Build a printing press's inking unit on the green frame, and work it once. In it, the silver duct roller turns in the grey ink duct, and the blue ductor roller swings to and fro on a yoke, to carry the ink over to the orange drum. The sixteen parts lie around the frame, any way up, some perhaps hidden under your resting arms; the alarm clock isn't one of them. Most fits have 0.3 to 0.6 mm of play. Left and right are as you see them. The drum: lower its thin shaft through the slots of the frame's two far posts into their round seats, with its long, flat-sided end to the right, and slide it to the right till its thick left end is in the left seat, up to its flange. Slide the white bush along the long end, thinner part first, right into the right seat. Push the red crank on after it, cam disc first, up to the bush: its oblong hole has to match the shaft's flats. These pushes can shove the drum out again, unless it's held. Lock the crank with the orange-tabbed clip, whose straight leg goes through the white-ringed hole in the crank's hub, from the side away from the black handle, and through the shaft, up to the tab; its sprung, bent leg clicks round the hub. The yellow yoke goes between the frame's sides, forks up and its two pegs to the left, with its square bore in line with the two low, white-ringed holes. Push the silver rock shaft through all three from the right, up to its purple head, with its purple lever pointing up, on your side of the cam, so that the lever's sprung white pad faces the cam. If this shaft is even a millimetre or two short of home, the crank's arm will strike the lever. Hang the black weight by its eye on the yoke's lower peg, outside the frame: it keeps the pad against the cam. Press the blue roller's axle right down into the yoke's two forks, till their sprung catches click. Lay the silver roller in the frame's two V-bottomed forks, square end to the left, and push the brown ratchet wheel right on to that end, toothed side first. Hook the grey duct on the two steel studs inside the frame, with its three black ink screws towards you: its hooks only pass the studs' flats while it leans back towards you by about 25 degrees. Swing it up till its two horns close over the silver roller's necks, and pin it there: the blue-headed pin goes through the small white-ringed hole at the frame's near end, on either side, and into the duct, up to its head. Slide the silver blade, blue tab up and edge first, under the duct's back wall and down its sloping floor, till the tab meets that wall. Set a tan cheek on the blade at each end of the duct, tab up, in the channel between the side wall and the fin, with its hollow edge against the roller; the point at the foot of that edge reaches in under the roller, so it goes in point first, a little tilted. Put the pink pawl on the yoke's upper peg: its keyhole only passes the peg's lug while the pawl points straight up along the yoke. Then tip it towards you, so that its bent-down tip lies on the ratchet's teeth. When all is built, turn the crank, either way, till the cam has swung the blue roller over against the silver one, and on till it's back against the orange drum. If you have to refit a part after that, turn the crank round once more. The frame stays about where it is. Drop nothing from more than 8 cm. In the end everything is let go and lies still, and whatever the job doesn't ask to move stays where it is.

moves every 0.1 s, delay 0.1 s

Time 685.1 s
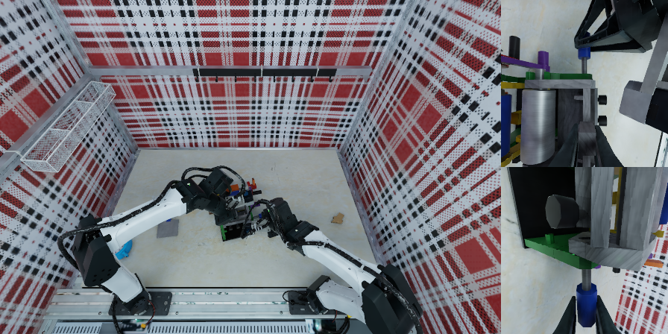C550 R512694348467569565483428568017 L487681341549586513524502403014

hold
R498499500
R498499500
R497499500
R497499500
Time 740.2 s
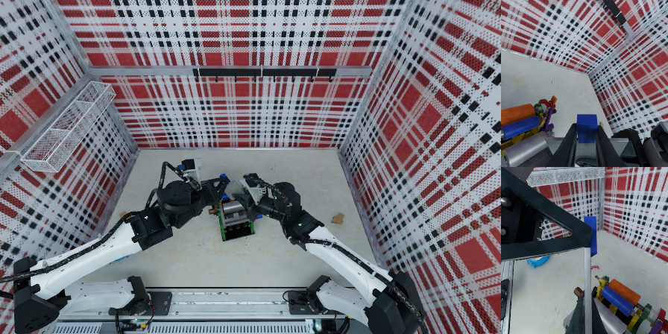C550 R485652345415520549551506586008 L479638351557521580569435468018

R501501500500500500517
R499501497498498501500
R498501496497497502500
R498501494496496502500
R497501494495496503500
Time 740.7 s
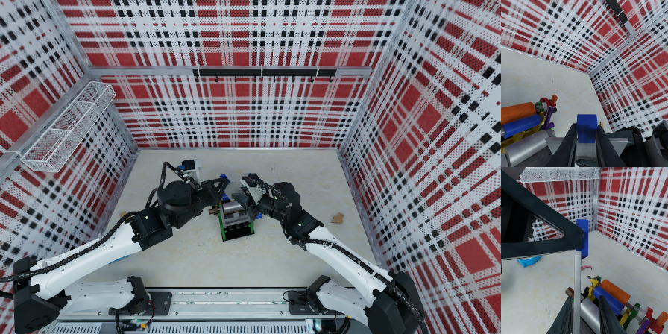C550 R486652347418520553554501584025 L479638351557521580569435469018

R497501493495495503500
R497501494495495503500
R497501494495495503500
R497501493495495503500
R497501494495496503500
R497502494495496503500
R497502494495495503500
R497502493495495503500
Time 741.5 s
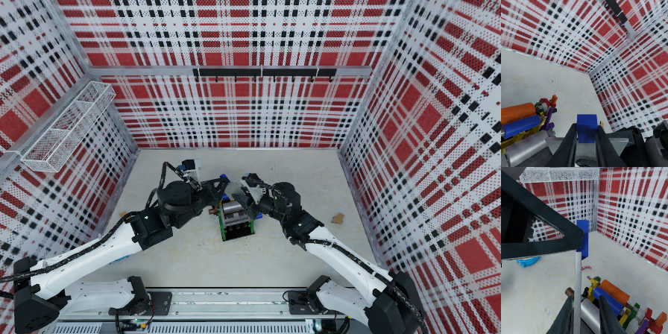C550 R486651347418520553554501584025 L479638351557521580569435468018

R497502493495495502500
R497503493495495502500
R497503493494495502500
R497503493494495502500
R497503493494495503500
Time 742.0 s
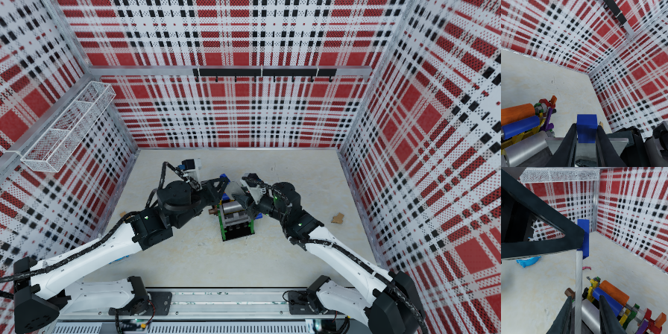C550 R486651347418520553554500584025 L479638351557521580569435468018

R497503493494495503500
R497503493494495503500
R497503493494496502500
R497503493494496502500
R498503494494496502500
R497503494494496502500
R497503494494496502500
R497503494495496502500
R497503494494496502500
R497503494494496502500
R497503494494496502500
R504501490495496502500
R510500486495496502500
R510500487495496502500
R513501486495497501500
R512506487494497500500
R512509487493497500500
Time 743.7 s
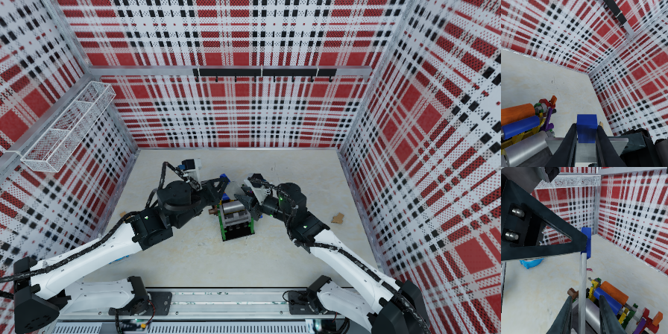C550 R489648345417517552553501585025 L479638351557521580569435468018

R510509488494497500500
R508509489494497500500
R508509489494497499500
R509509489494497499500
R509508489495497500500
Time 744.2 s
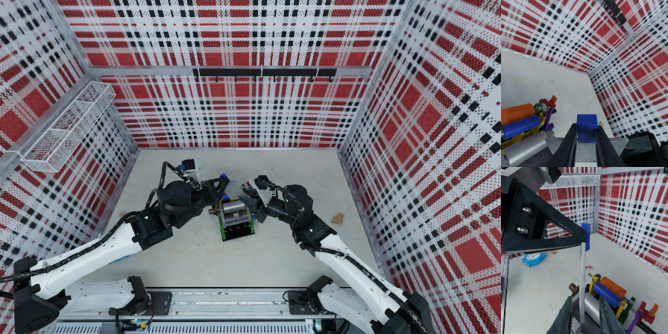C550 R493648343417518552553502585025 L479638351557521580569435468018

R508508489495497500500
R505510491495496499500
R502510492495497499500
R501510493495497499500
R501509494495497500500
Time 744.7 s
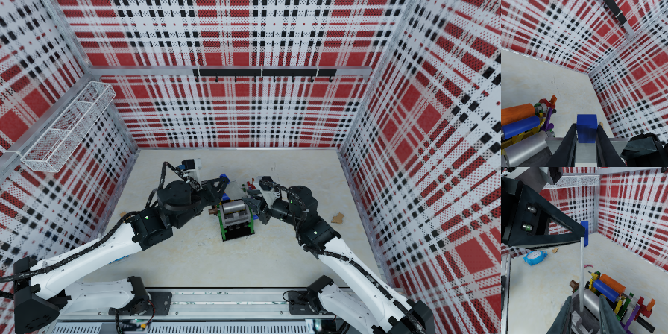C550 R495648341416518552553502585025 L479638351557521580569435468018

R501508494496497500500
R500508494496497500500
R501508494496497500500
R501508494496497500500
R501508494496497500500
R501508494496497500500
R501508494496498500500
R500506495496498500500
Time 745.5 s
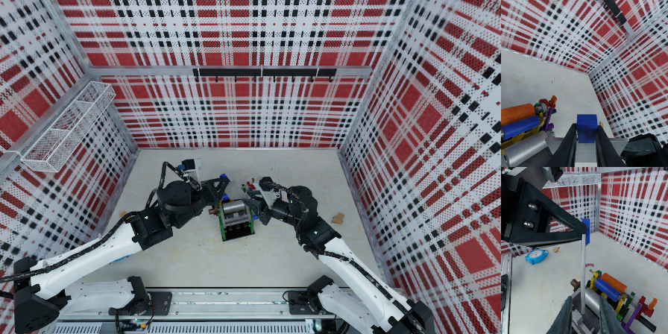C550 R495649341416519551552503585025 L479638351557521580569435468018

R500505496497498500500
R500505496497498500500
R500504496497498500500
R500504496497498500500
R500504496497499500500
R500504496497499500500
R500504497497499500500
R501504497497499500500
R501504497497499500500
R500504496497499500500
R500504496497499500500
R500504497497499500500
R501504497497499500500
R493505500496499501500
R485506503495499502500
R486506504495499502500
R485503506497499502500
R487497507499500503500
